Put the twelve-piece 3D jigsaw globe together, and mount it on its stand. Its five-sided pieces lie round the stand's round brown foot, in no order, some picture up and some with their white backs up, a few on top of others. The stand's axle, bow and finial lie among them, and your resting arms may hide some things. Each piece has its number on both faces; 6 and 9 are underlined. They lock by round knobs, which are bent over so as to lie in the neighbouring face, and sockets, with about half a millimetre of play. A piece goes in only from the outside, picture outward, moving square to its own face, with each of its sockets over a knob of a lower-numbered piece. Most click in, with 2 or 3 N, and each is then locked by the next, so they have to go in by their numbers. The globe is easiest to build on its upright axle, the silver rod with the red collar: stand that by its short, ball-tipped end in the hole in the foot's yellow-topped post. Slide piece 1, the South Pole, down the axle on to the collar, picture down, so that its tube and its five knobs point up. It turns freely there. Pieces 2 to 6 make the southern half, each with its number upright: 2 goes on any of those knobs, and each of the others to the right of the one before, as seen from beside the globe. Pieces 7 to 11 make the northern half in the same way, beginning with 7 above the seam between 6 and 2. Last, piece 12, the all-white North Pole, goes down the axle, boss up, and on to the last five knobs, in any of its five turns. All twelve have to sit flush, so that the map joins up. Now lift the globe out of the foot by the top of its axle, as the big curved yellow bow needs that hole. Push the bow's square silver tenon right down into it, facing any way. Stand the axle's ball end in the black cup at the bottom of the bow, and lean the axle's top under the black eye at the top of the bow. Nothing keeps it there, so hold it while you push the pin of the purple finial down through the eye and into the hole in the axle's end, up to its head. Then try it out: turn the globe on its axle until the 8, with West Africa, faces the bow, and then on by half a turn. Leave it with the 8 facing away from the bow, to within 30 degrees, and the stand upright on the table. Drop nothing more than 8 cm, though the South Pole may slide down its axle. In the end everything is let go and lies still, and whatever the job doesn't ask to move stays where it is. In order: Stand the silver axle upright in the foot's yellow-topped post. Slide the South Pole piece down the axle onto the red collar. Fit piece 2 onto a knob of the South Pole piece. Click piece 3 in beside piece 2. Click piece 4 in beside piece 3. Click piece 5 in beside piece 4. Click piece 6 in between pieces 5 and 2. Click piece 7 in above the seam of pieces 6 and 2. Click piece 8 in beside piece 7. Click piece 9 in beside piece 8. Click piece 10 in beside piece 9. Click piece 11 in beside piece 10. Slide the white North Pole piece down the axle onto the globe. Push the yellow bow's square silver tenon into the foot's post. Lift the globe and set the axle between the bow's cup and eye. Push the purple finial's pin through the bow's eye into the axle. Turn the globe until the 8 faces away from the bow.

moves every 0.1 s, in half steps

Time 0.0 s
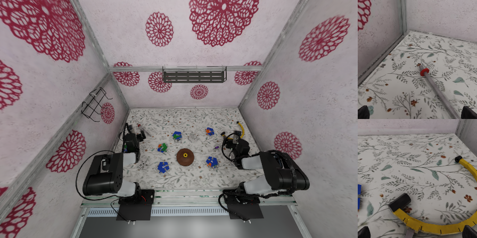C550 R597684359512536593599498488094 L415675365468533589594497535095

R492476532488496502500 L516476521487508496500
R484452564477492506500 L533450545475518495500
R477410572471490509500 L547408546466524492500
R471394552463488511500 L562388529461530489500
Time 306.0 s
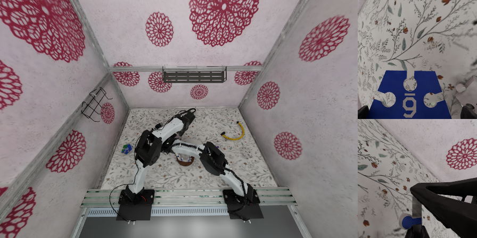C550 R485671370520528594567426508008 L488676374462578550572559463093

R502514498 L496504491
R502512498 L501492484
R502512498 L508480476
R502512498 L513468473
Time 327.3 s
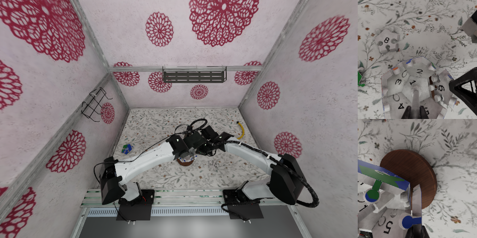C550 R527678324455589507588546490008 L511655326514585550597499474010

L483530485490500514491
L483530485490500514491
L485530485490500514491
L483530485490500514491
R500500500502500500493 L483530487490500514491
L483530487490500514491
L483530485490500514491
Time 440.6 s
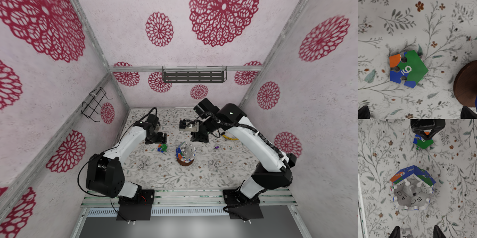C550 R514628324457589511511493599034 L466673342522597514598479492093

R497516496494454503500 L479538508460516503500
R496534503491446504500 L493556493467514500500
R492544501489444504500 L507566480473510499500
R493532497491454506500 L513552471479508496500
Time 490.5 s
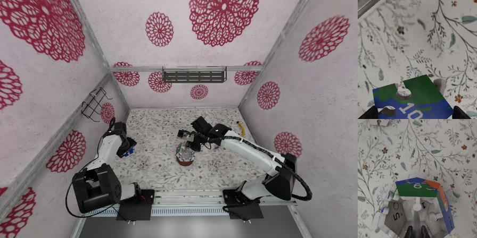C550 R509654325447584512521500598010 L413677327481597512560502580076

R519538484489502484492 L542452409482518544490
R519538484489502484492 L550446417490520545490
R519538484489502484492 L554452439499518539490
R519538484489502484492 L550460454506514533490
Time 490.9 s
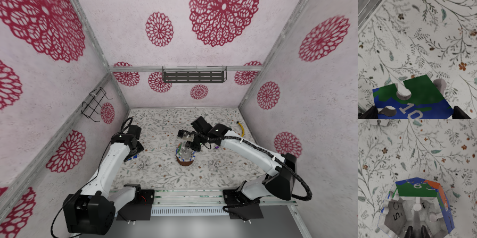C550 R509654325447584512521500598010 L426668319467593517573514567076

R519538484489502484492 L538470466509506527490
R519538484489502484492 L537468471514506522490
R519538484489502484492 L540464472522508518490
R519538484489502484492 L534466477523506516490
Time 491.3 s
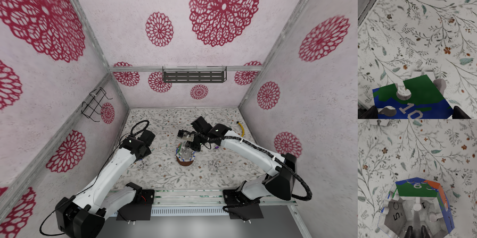C550 R509654325447584512521500598010 L438664315464589528581514557076

R519538484489502484492 L534460477527508511490
R519538484489502484492 L536458477530510509490
R519538484489502484492 L525462483526508507490
R519538484489502484492 L527456481531508502490
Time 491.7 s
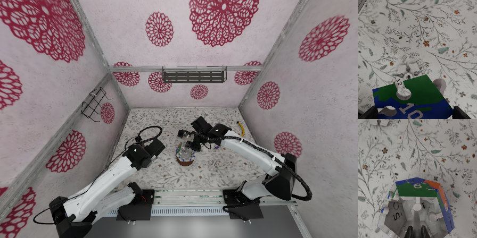C550 R509654325447584512521500598010 L448659312469585542588509547076

R519538484489502484492 L529452480535510500490
R519538484489502484492 L542446474539520493490
R519538484489502484492 L540444474540520486490
R519538484489502484492 L539452480539516480490
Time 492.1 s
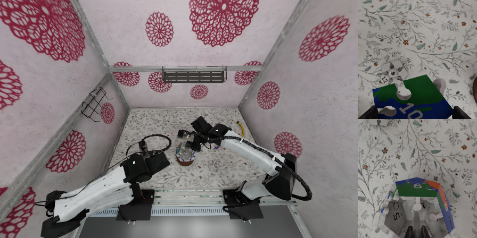C550 R509654325447584512521500598010 L458654306484579559595496531076

R519538484489502484492 L544462488538514477490
R519538484489502484492 L557478498535510471490
R519538484489502484492 L566494504533508467490
R519538484489502484492 L551502511526502475490
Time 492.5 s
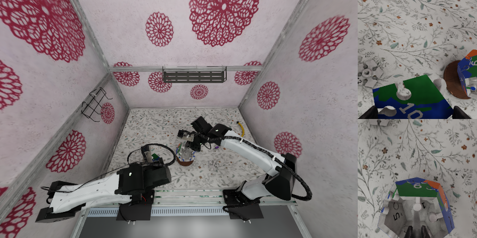C550 R509654325447584512521500598010 L467652302503573568596480518076

R519538484489502484492 L558510516523500471490
R519538484489502484492 L567512520524498467490
R519538484489502484492 L573518521524500465490
R519538484489502484492 L581520521523500461490
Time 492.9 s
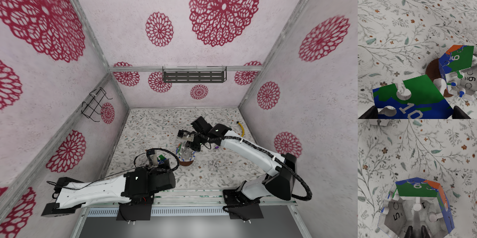C550 R509654325447584512521500598010 L477656302515567572593466513076

R519538484489502484492 L586520523524500457490
R519538484489502484492 L579514522523500459490
R519538484489502484492 L571508521523500459490
R519538484489502484492 L563498519523498461490
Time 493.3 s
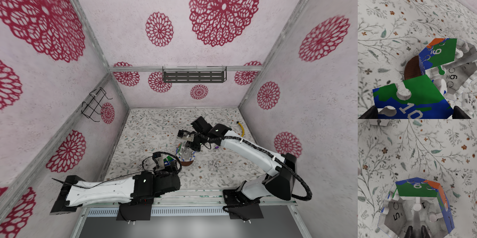C550 R509654325447584512521500598010 L487663304526560575587452508076

R519538484489502484492 L554496516522498465490
R519538484489502484492 L546492516520498468490
R519538484489502484492 L532486516516496475490
R519538484489502484492 L525488516516496477490
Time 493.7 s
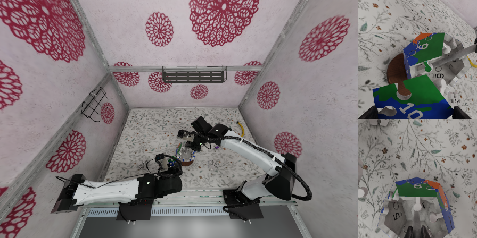C550 R509654325447584512521500598010 L494664304535553577581441504076

R519538484489502484492 L521488512516496477490
R519538484489502484492 L518494511516496479490
R519538484489502484492 L518494511514496479490
R519538484489502484492 L519490513516494477490
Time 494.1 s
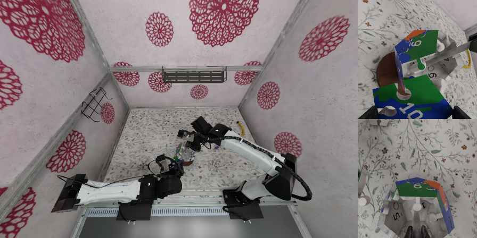C550 R509654325447584512521500598010 L496666304540548579576435501076

R519538484489502484492 L516490511514494477490
R519538484489502484492 L510488510513494481490
R519538484489502484492 L506484511510494486490
R519538484489502484492 L502482510510494490490
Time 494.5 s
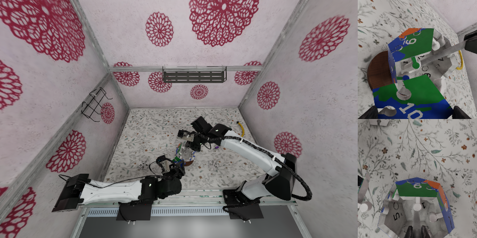C550 R509654325447584512521500598010 L499666305543543579571430500076

R519538484489502484492 L498486511509494494490
R519538484489502484492 L496490511507494497490
R519538484489502484492 L496492509507494497490
R519538484489502484492 L496494509506494497490
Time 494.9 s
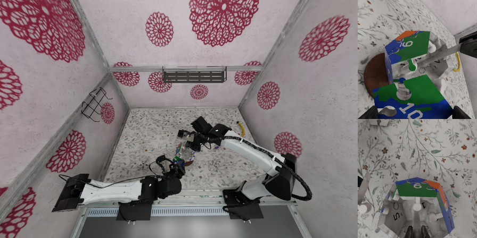C550 R509654325447584512521500598010 L499665305543541581570429499076

R519538484489502484492 L495496507504496497490
R519538484489502484492 L497496505
R519538484489502484492 L498498502
R519538484489502484492
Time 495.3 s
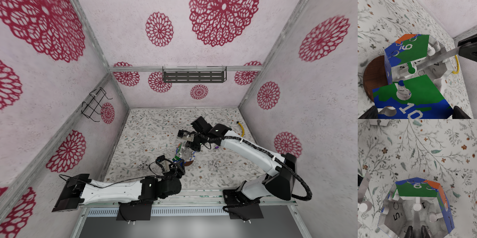C550 R509654325447584512521500598010 L498664306542539582570428499076

R519538484489502484492
R519538484489502484492
R519538484489502484492 L506504511
R519538484489502484492 L512506520
R519538484489502484492 L517510525
R519538484489502484492 L522512518498504498490
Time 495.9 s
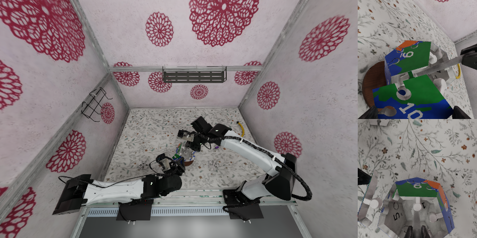C550 R509654325447584512521500598010 L499665309539538584570428500076

R519538484489502484492 L525510512495506497490
R519538484489502484492 L524508510495506497490
R519538484489502484492 L524508510495506497490
R519538484489502484492 L524508508495506497490
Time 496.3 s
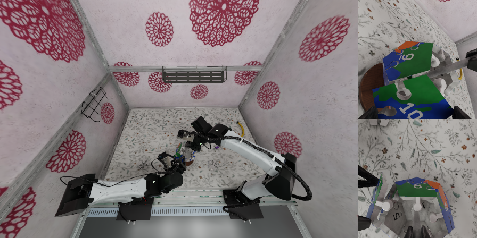C550 R509654325447584512521500598010 L500666311539539584570429501076

R519538484489502484492 L523506506497508496490
R519538484489502484492 L521504504497508496490
R519538484489502484492 L519502503497506496490
R519538484489502484492 L514504499495506497490
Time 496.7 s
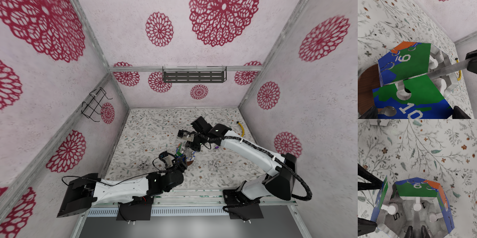C550 R509654325447584512521500598010 L501667313540538583570428500076

R519538484489502484492 L512504498496506499490
R519538484489502484492 L512504498496506499490
R519538484489502484492 L512502498496506499490
R519538484489502484492 L512502498495506497490
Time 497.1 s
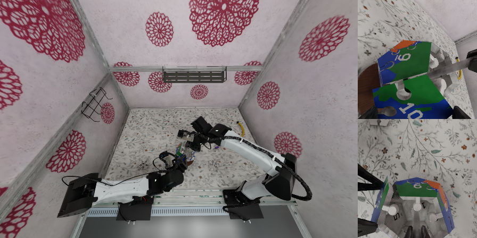C550 R509654325447584512521500598010 L502667313540539583570428500076

R519538484489502484492 L510502498498504498490
R519538484489502484492 L507500497
R519538484489502484492 L506500499
R519538484489502484492 L504496499
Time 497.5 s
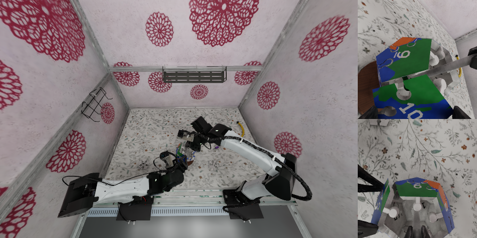C550 R509654325447584512521500598010 L503668313542540582569428500076

R519538484489502484492 L504496499
R519538484489502484492 L502496500
R519538484489502484492 L502496500
R519538484489502484492 L502496500
R519538484489502484492
R519538484489502484492 L500496500
R519538484489502484492 L500496502
R519538484489502484492 L500496502
R519538484489502484492 L500496502
R519538484489502484492 L500496502
R519538484489502484492
R519538484489502484492
R519538484489502486492
R519538484489502484492
R519538484489502484492
R519538484489502484492 L502498498499502496490
R519538484489502484492 L503498495500502492490
R519538484489502484492 L502498498500502492490
R519538484489502484492 L498502500
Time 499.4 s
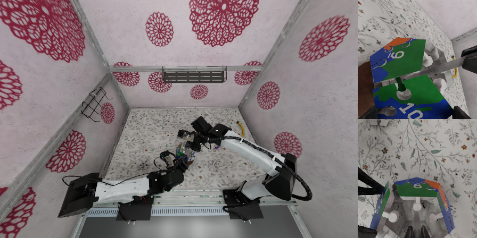C550 R509654325447584512521500598010 L504666313543538582567426499076

R519538484489502484492 L496508501
R519538484489502484492 L496512499
R519538484489502484492 L494514499
R519538484489502484492 L494518499
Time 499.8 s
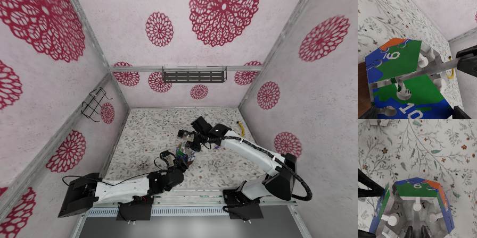C550 R509654325447584512521500598010 L504665313544536582565424499076

R519538484489502484492 L494518499
R519538484489502484492 L494520499
R519538484489502484492 L494522501497502505490
R519538484489502484492 L494522501497502505490
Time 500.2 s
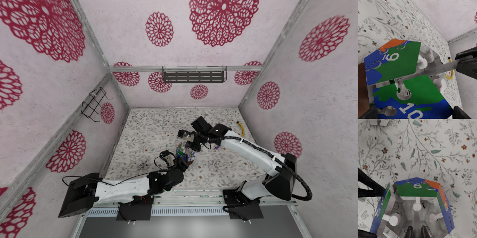C550 R509654325447584512521500598010 L504665313544536582565424499076

R519538484489502484492 L496522499497502505490
R519538484489502484492 L496520499
R519538484489502484492 L496520499
R519538484489502484492 L495520497
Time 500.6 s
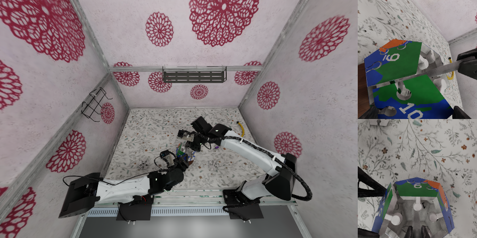C550 R509654325447584512521500598010 L504665314544536582565424499076

R519538484489502484492 L495520497497502505490
R519538484489502484492 L495518497
R519538484489502484492 L498512498
R519538484489502484492 L498510498
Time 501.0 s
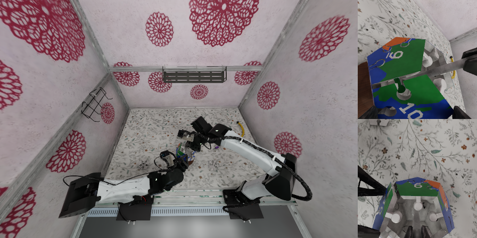C550 R509654325447584512521500598010 L504666314544537582566424499076

R519538484489502484492 L498508498
R519538484489502484492 L498508498
R519538484489502484492 L498506498
R519538484489502484492 L498506500
R519538484489502484492 L498504500
R519538484489502484492 L498504500
R519538484489502484492 L498504500
R519538484489502484492 L498504500
R519538484489502484492 L498504500
R519538484489502484492 L498504500
R519538484489502484492 L498504500
R519538484489502484492 L496498491
R519538484489500484492 L493492483500502500490
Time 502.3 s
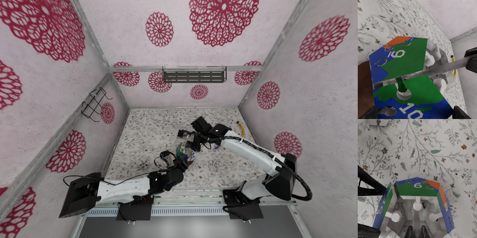C550 R509654325447584512522500598010 L504667313544537582566425499076

R519538484489500484492 L493492483
R519538484489500484492 L498482488
R519538484489500484492 L501480494503500493490
R519538484489500484492 L503478495502498491490
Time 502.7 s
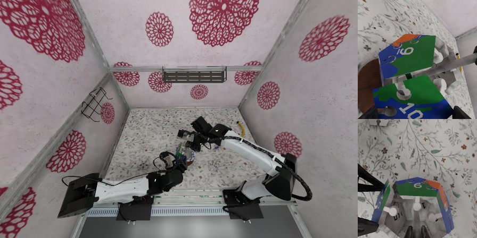C550 R509654325447584512522500598010 L502669312543541581569428500076

R519538484489500484492 L502480498505500493490
R519538484489500484492 L498482498505502495490
R519538484489500484492 L498482500506500497490
R519538484489500484492 L500482500506500497490
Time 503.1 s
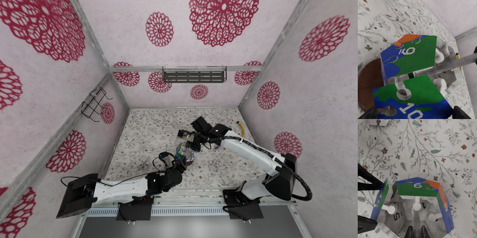C550 R509654325447584512522500598010 L502669312543540581569428500076

R519538484489500484492 L505484503
R519538484489500484492 L505484505
R519538484489500484492 L505486505
R519538484489500484492 L507486505
R519538484489500484492 L509486504505502495490
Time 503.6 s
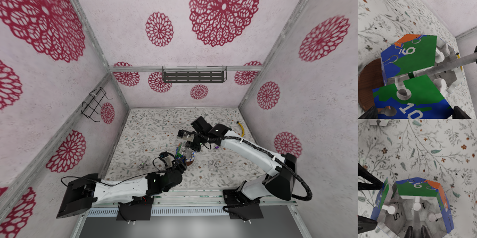C550 R509654325447584512522500598010 L502669312543541581570428499076

R519538484489500484492 L511486506505502495490
R519538484489500484492 L509484506505502495490
R519538484489500484492 L509484504505500495490
R519538484489500484492 L509482504505500493490
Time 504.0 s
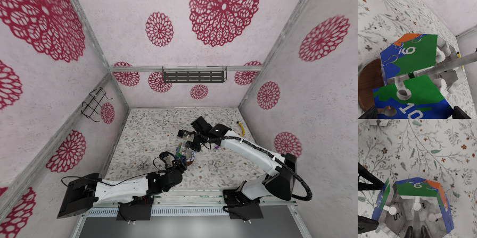C550 R509654325447584512522500598010 L502670312543541580570429499076

R519538484489500484492 L509482504505500493490
R519538484489500484492 L509482502505500493490
R519538484489500484492 L507484503503500495490
R519538484489500484492 L505488503
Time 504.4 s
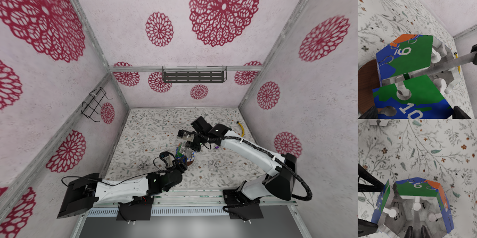C550 R509654325447584512522500598010 L503669312544539581569427498076

R519538484489500484492 L502490502
R519538484489500484492 L502490502
R519538484489500484492 L502492502
R519538484489500484492 L502492502
R519538484489500484492 L502492502
R519538484489500484492 L502492502
R519538484489500484492 L502492502
R519538484489500486492 L500494502
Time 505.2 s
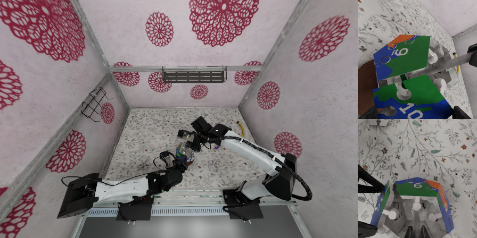C550 R509654325447584512522500598010 L503668312544539581568427497076

R519538484489500484492
R519538484489500484492
R519538484489500484492
R519538484489500484492 L496498503502498498490
R519538484489500484492 L496498503501498496490
R519538484489500484492 L496498503
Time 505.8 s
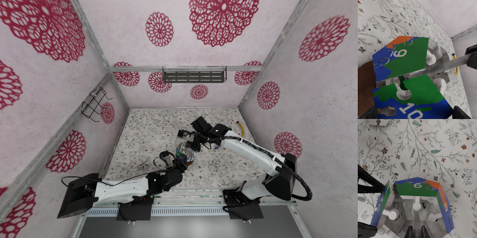C550 R509654325447584512522500598010 L503667313544538581568426497076

R519538484489500484492 L496500503
R519538484489500484492 L496504503
R519538484489500484492 L498508500
R519538484489500484492 L498510500
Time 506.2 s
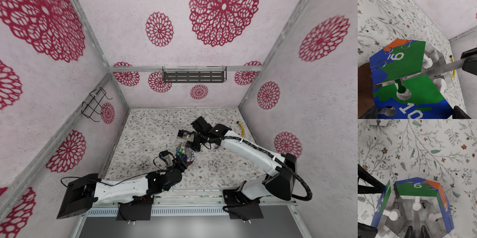C550 R509654325447584512522500598010 L503666313545536582566425497076

R519538484489500484492 L498512500
R519538484489500484492 L498512500
R519538484489500484492 L500510502
R519538484489500484492 L502510502
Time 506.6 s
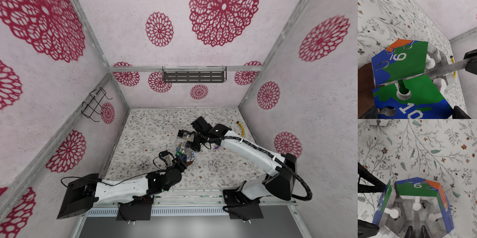C550 R509654325447584512522500598010 L503667314544537582566425498076

R519538484489500484492 L502508502
R519538484489500484492 L504506499
R519538484489500484492 L504504499
R519538484489500484492 L504506499
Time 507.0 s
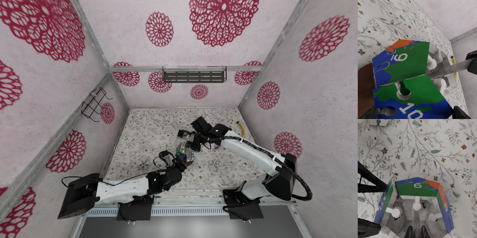C550 R509654325447584512522500598010 L503667314544537582566425498076

R519538484489500484492 L504504499
R519538484489500484492 L504504499
R519538484489500484492 L502506500
R519538484489500484492 L502504500
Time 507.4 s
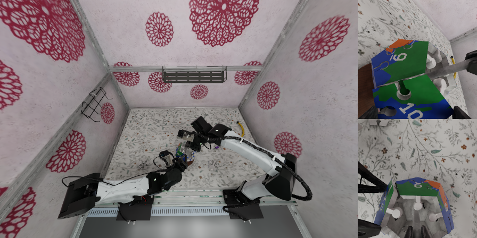C550 R509654325447584512522500598010 L503667314544536582566425497076

R519538484489500486492 L502506498
R519538484489500484492 L502506498
R519538484489500484492 L502504498
R519538484489500484492 L502504498
R519538484489500484492 L502504498
R519538484489500484492 L500504500
R519538484489500484492 L497498493
R519538484489500484492 L493492483
R519538484489500484492 L493492483
R519538484489500484492 L494488489
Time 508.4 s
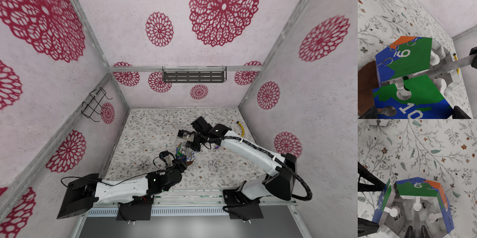C550 R509654325447584512522500598010 L502668313544539581568427498076

R519538484489500484492 L497484494501498494490
R519538484489500484492 L498482498503498493490
R519538484489500484492 L501484496501500494490
R519538484489500484492 L501488494
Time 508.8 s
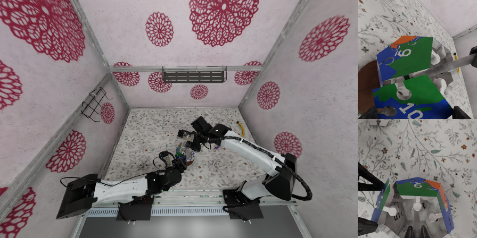C550 R509654325447584512522500598010 L502668313544539581568427498076

R519538484489500484492 L501490494
R519538484489500484492 L501492496
R519538484489500484492 L500492500
R519538484489500484492 L500492502
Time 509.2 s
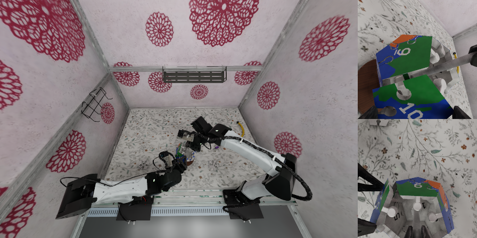C550 R509654325447584512522500598010 L502668312545539580568427498076

R519538484489500484492 L501494504
R519538484489500484492 L501494504
R519538484489500484492 L503494504
R519538484489500484492 L503494506
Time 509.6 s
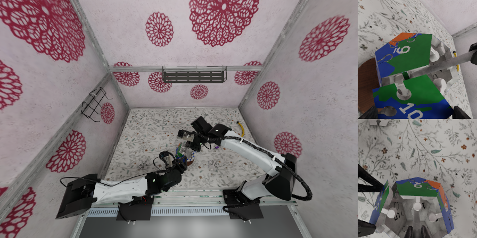C550 R509654325447584512522500598010 L503668312546540580568427497076

R519538484489500484492 L503494506
R519538484489500484492 L501492506
R519538484489500484492 L501490506
R519538484489500484492 L501488506
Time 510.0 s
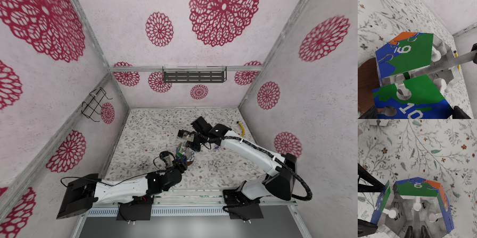C550 R509654325447584512522500598010 L503669312546540580568427498076

R519538484489500484492 L501490504
R519538484489500484492 L501490504
R519538484489500484492 L500494502
R519538484489500484492 L498496502
